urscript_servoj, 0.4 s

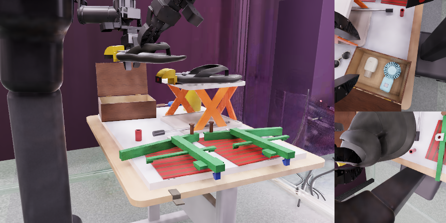R joints -81 -44 66 -123 136 -63 -76, 293 -47 319, -46 44 -77, -88 -36 31, 5. L joints -58 73 -60 -108 -9 -49 -77, 343 257 206, -2 -24 -97, -16 96 -23, 74. Camera 0 -954 336, 37 90 -24, 92 -38 0
servoj([-1.4138, -0.7641, 1.1506, -2.1490, 2.3684, -1.1026, -1.3321]) # right
rq_move(241) # right
servoj([-1.0106, 1.2827, -1.0426, -1.8911, -0.1527, -0.8561, -1.3474]) # left
rq_move(56) # left

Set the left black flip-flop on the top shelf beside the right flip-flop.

servoj([-1.4812, -0.7693, 1.2240, -2.1269, 2.3120, -1.0607, -1.3008]) # right
rq_move(255) # right
servoj([-1.1017, 1.2079, -1.0415, -1.8551, -0.0873, -1.1303, -1.4571]) # left
rq_move(54) # left
